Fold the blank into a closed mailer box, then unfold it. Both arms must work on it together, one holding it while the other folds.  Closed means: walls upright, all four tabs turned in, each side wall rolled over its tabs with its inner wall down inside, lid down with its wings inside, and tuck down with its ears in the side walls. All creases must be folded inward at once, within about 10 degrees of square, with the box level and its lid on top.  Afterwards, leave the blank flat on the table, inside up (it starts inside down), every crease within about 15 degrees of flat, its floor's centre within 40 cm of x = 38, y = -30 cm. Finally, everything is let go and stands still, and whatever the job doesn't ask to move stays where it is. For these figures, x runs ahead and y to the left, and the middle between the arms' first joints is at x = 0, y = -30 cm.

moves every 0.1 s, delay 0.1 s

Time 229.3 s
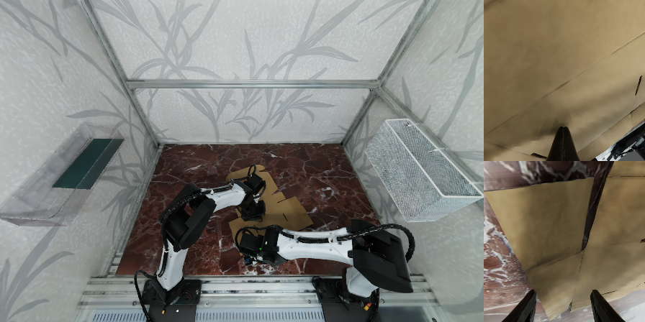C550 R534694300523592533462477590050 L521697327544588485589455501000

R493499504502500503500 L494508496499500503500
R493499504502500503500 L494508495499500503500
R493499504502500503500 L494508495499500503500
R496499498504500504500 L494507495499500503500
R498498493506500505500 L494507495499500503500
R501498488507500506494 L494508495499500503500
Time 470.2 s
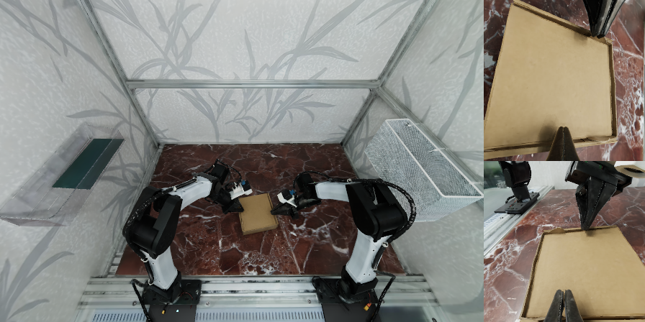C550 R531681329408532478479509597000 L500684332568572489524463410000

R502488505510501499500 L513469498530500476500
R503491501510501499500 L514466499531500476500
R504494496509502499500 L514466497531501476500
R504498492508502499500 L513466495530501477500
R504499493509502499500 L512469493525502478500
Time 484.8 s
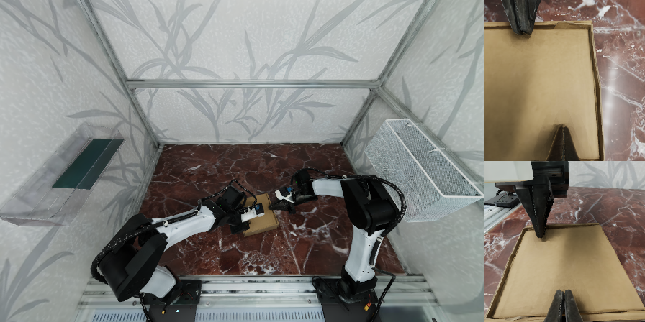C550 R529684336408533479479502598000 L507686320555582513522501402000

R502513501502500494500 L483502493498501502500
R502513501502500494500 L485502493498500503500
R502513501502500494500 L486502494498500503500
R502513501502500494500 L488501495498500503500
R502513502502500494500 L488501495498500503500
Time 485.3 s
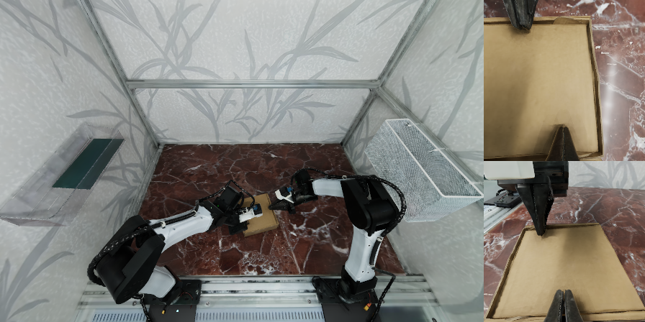C550 R529684336408533479479502598000 L506686320556582513521501402000

R502513501502500494500 L488501495498500503500
R502512502502500494500 L489501495498500503500
R502513502502500494500 L489501495498500503500
R502513502502500494500 L489501495498500503500
R502513502502500494500 L488501495498500503500
R502513502502500494500 L488501495498500503500
R502513501502500494500 L490502495498500503500
R502513502502500494500 L492501496
R502513501502500494500 L492501496
R502512502502500494500 L493501496
R502513502502500494500 L493501496
R502513501502500494500 L493501496
R502513502502500494500 L493501496
R502513502502500494500 L493501496
R502513502502501494500 L494501497
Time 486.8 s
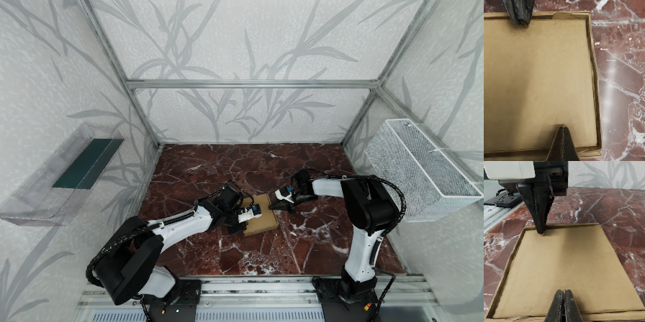C550 R529684336408533479479502598000 L505686320555583512521500402000

R502513501502500494500 L495501497
R502513502502500494500 L497501499
R502513501502500494500 L498501499
R502513501502500494500
R502513502502500494500
R502513501502500494500
R502513502502500494500 L502500503
R502513502502500494500 L506499506
R502513501502500494500 L505499511
R502513502502500494500 L503498516
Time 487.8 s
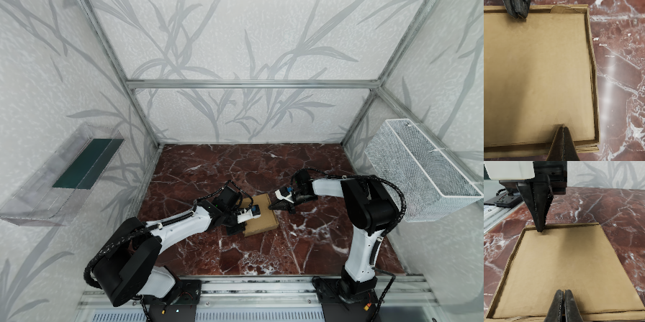C550 R529684336408533479479502598000 L503686319554584511520500402000

R502513502502500494500 L501498521
R502513501502500494500 L501498525
R502513501502500494500 L500498528503499499500
R502512502502500494500 L500498529504499499500
R502513501502500494500 L499499523504499500500
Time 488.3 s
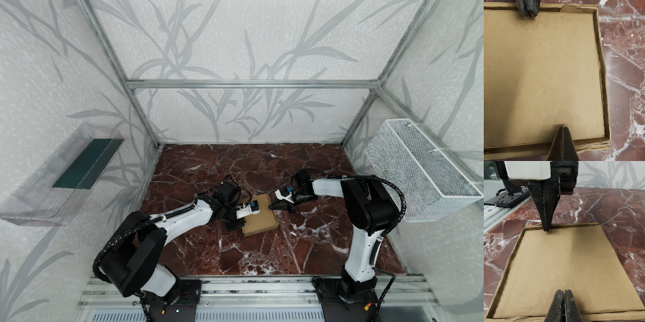C550 R529684336408533479479502598000 L502686322554584507520495402000

R502513502502500494500 L497501517504500500500
R502513501502500494500 L496503513504500501500
R502513502502500494500 L494504511503499501500
R505512502502500494500 L493504508503499501500
R509512503502500494500 L490505507503499502500
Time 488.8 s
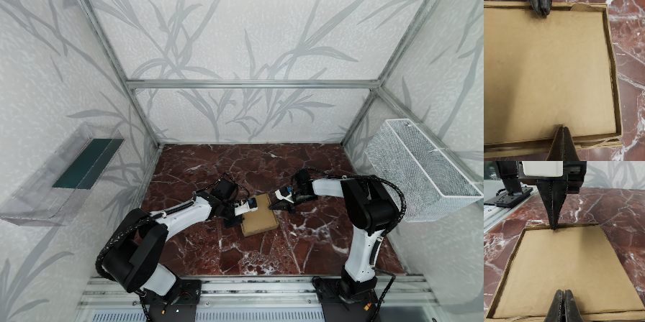C550 R529684336408533479479502598000 L501686325555584507520495402000

R511512503501500494500 L488506505503499502500
R513512503501500495500 L486506504502498502500
R515512503501500495500 L490502504
R515512503501500495500 L495496506504500498500
R514511503501500495500 L497491508506501497500
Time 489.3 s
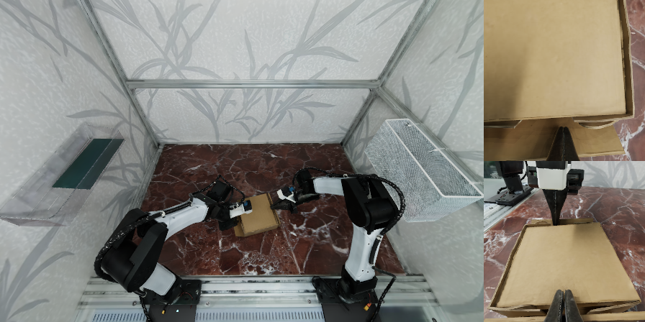C550 R532684336408534479478501598000 L494690323550586506522494403000

R514510503501499495500 L498490508506501496500
R510509502501499495500 L501489509506501496500
R507509500501499496500 L505490509506502496500
R503501499501499498500 L508484510506502495500
R500494500501499500500 L509478511506501495500
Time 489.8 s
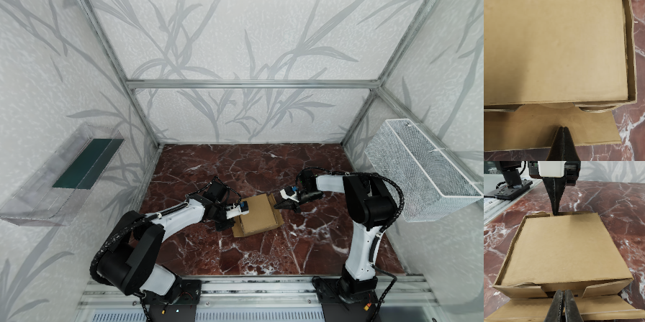C550 R536686337409536480479501598000 L491691323549587506522495403000

R499489500500500502500 L510473512506501494500
R498484501501500503500 L512468514507501494500
R497482502502500502500 L514469516509501490500
R497481502503500500500 L515471516510501486500
R497479502504500499500 L515475514509501482500
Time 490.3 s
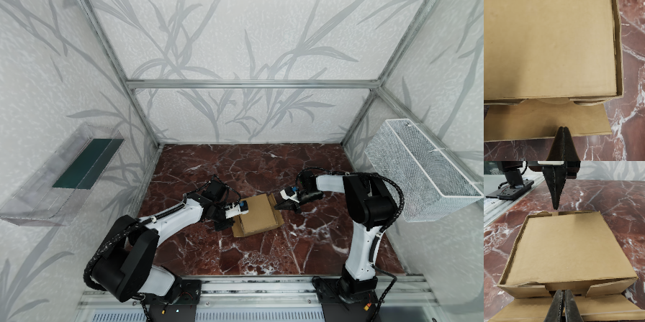C550 R536686337409537479479503598000 L491687322550586507522495403000

R496478501504500497500 L516478512509501480500
R496479500504500496500 L517478511509502479500
R497481499503500496500 L519475513511502478500
R497485495502500497500 L520473514511502478500
R496487491 L520472514512502478500
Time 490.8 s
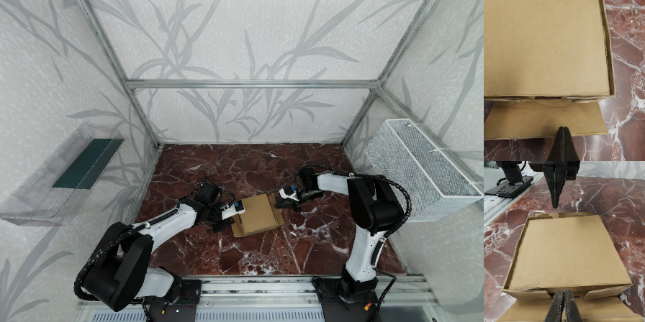C550 R535682336411542480478502598000 L491686321561579509523494403000

R495489486 L519472514511502478500
R494489486 L518471514511502477500
R494489488504501502500 L521473511511502478500
R494489490505501502500 L524474507511502480500
R494489490505501502500 L526475504511502481500
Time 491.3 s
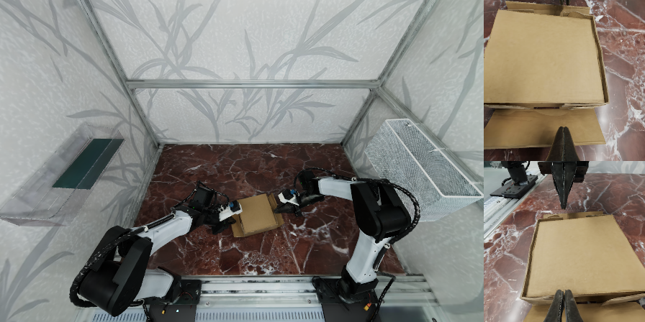C550 R535682330412543478478505597000 L493685321573567513523493403000

R493489492505500502500 L527474505512502481500
R493489491505500502500 L528474504512502481500
R493489492505500502500 L528474504512502482500
R495489494505501502500 L524472507511502484500
R496490500505501503500 L523472509511502485500
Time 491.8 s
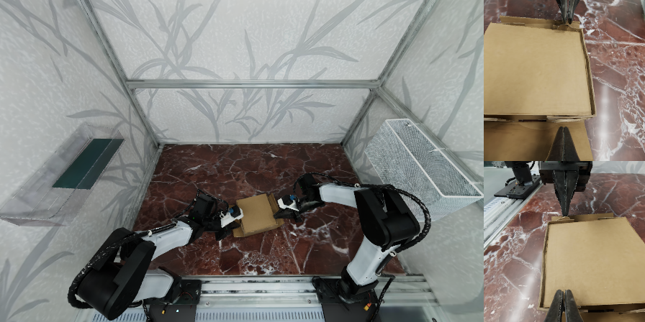C550 R533682325413544478478505597000 L497686317579559515524493403000

R497492503504501503500 L521473508511502485500
R497493504504500503500 L521477504510502486500
R497493503504500502500 L519479504508503487500
R497495502503500502500 L517480507508503489500
R497497502503500502500 L516480509508502490500
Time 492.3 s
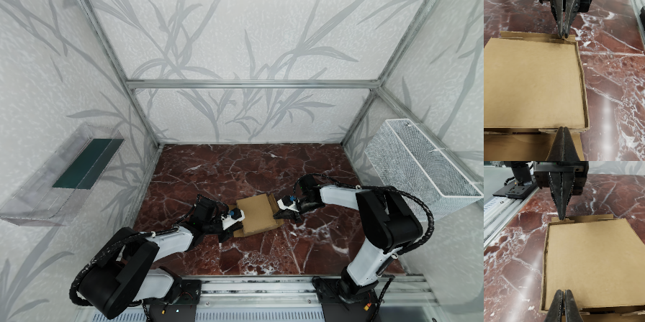C550 R533682324412544479479503598000 L500685316584551518524495403000

R497497502503500502500 L515483508507503491500
R497497501502500502500 L514485507507503492500
R497496501 L513484507507503493500
R497496501 L512483506507503493500
R498496500 L512483505506503493500
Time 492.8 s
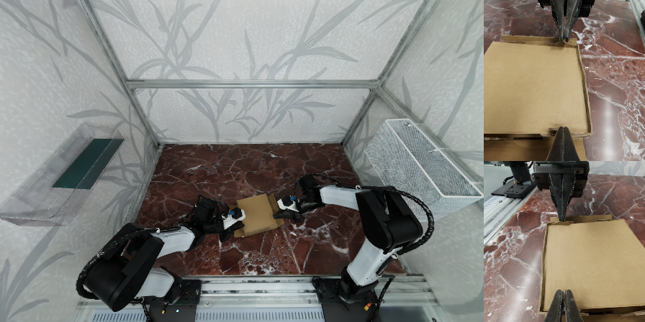C550 R533682325412544480479502598000 L501685317585550519524495403000

R498496500 L511483506506503493500
R498496500 L511483505506503493500
R497496500 L511483505506503493500
R497496500 L511483505506503493500
R498496500 L511483505506503494500
R498496501 L511483506506503494500
